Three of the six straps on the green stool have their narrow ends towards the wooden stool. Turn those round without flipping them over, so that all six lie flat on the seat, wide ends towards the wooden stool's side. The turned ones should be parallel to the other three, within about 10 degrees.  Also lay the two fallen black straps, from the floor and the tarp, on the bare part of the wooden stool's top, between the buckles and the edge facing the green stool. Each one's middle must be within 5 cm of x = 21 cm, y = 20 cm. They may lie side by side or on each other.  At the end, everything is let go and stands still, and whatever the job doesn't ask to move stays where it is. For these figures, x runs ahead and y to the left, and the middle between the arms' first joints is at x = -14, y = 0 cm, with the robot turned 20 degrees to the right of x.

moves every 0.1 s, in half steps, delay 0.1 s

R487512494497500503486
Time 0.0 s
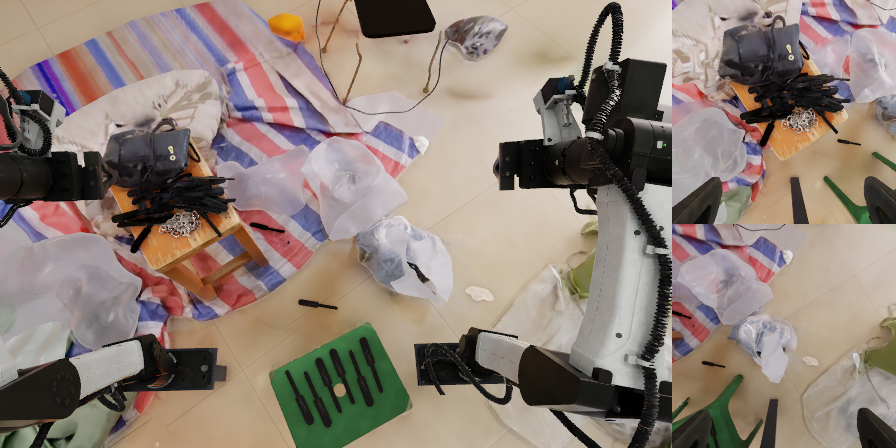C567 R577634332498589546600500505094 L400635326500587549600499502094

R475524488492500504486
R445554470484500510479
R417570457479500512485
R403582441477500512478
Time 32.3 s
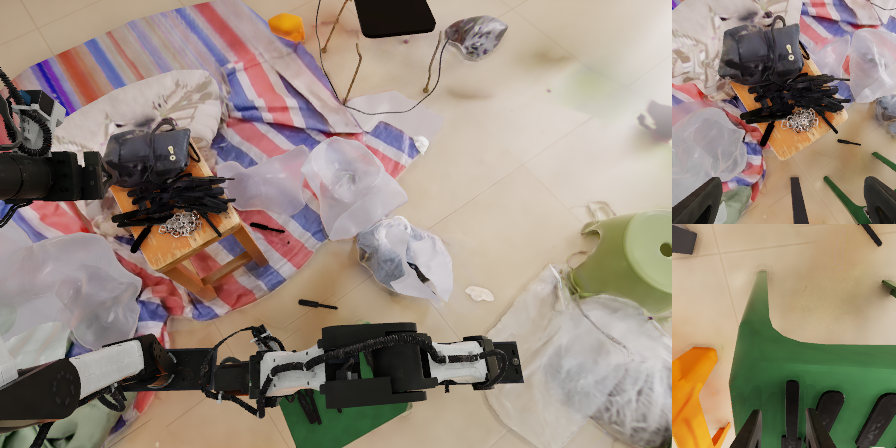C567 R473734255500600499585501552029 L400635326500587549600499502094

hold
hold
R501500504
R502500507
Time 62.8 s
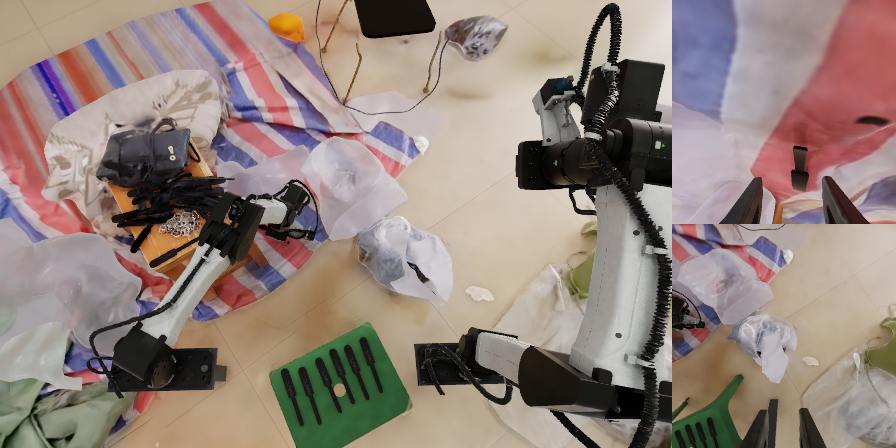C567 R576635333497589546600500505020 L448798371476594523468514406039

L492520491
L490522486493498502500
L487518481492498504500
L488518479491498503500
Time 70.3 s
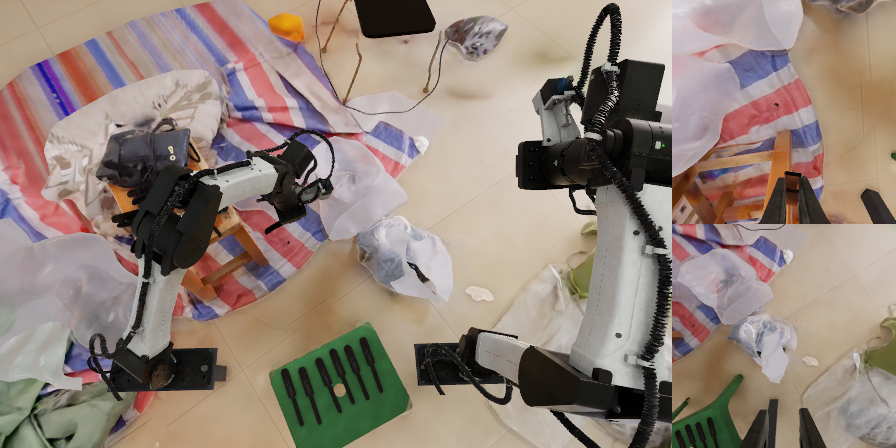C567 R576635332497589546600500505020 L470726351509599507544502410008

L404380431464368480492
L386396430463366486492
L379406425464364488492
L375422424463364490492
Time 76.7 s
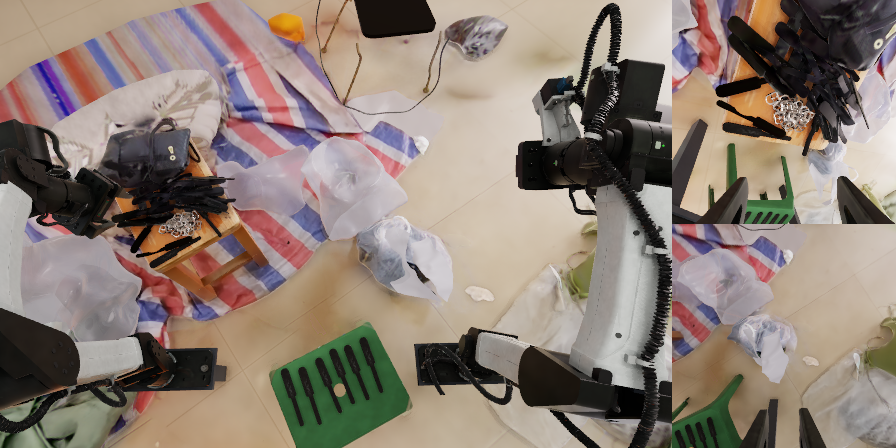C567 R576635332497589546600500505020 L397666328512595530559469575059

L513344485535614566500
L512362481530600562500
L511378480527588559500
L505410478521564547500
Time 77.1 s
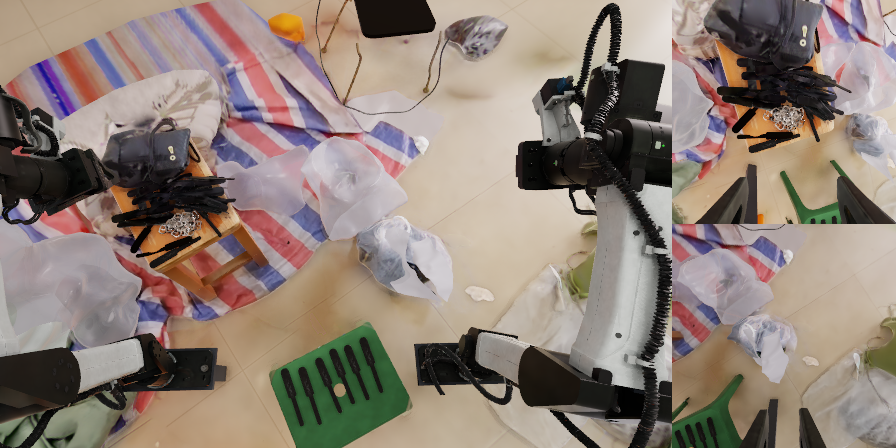C567 R576635332497589546600500505020 L399645329505590542594481529059

L502432480516548537500
L500454481511530525500
L499462485509518518500
L497468489511510512500
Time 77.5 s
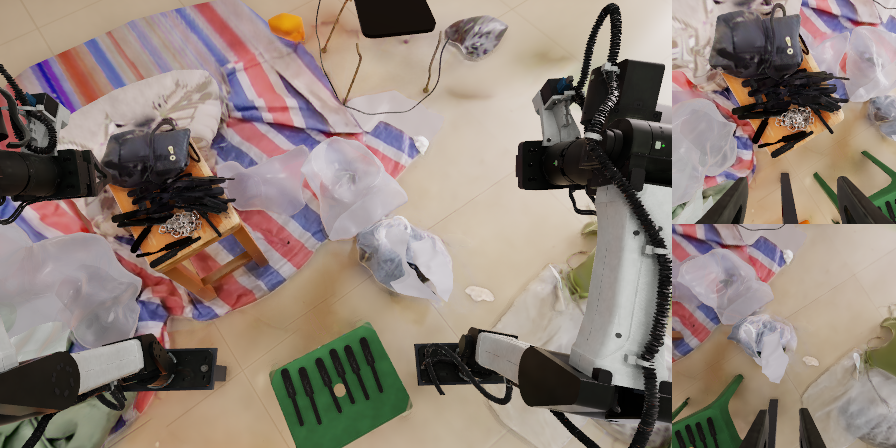C567 R576635332497589546600500505020 L400639327503589545600494506059

L497466491511506510500
L498466493512506508500
L498466493512504508500
L498470493510504507500
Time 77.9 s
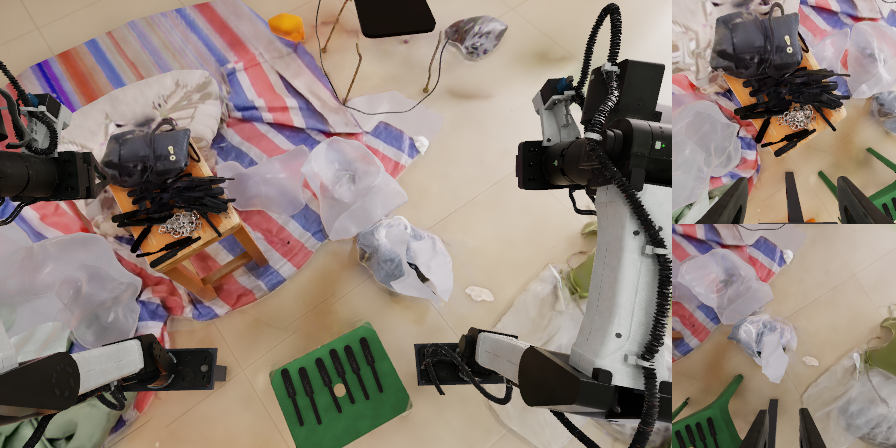C567 R576635332497589546600500505020 L400638327502589546600496503059

L498478493507502504500
L499492497
hold
L499504502
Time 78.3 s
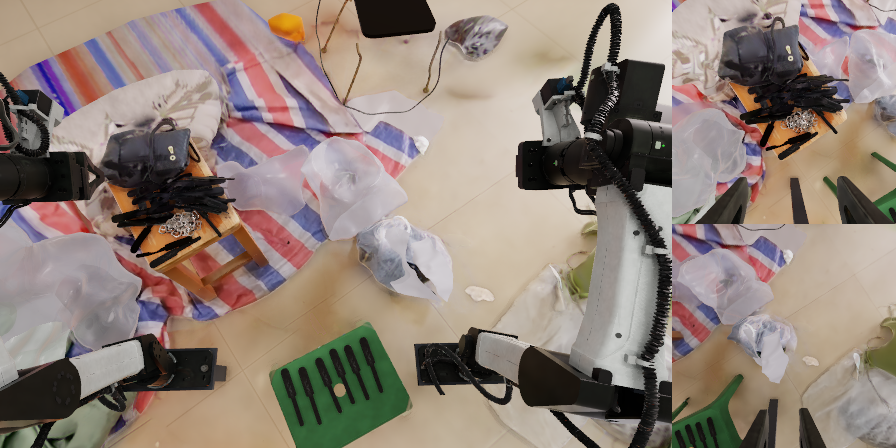C567 R576635332497589546600500505020 L400635326500587550600499502059

L499504502
L499504502
L499504502
L499504502
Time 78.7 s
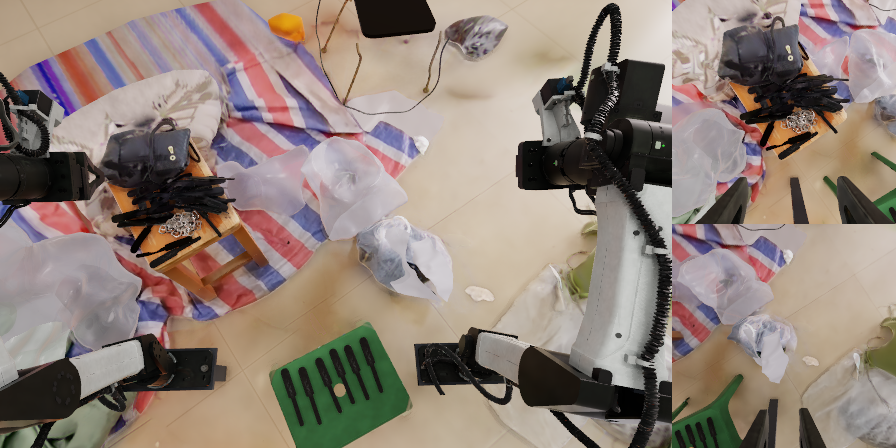C567 R576635332497589546600500505020 L400635326500587550600499502059

L499504502
L501504503
L501504503
L499504502
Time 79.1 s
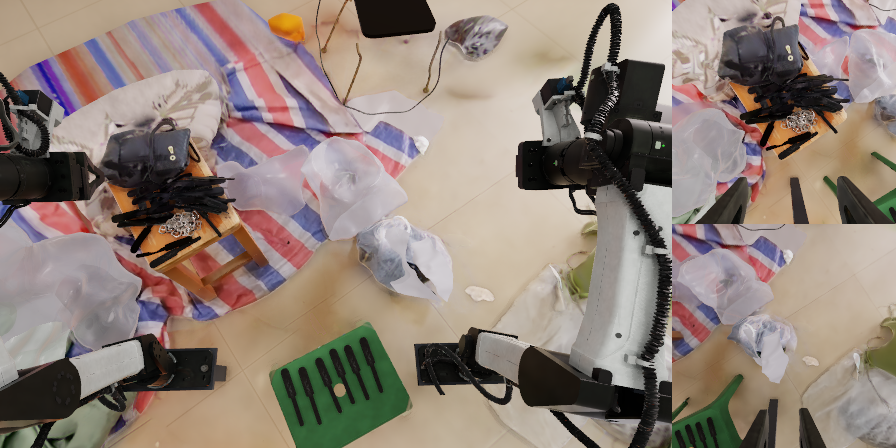C567 R576635332497589546600500505020 L400635326500587550600499502059

L499504502
hold
hold
hold
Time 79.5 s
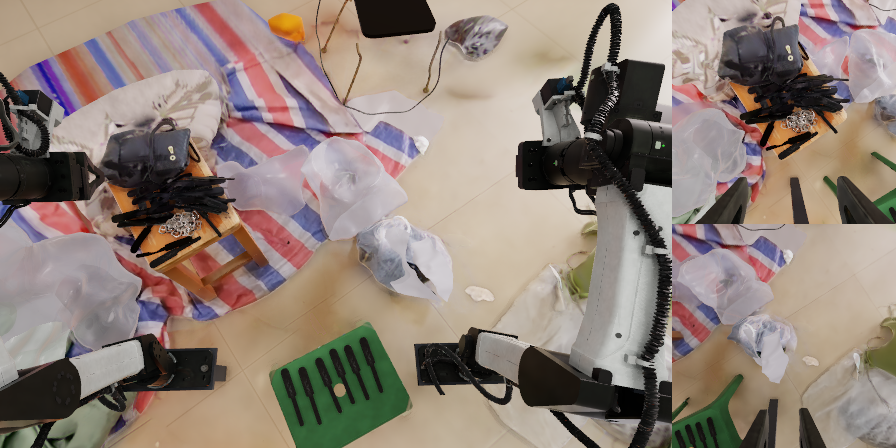C567 R576635332497589546600500505020 L400635326500587550600499502059

done
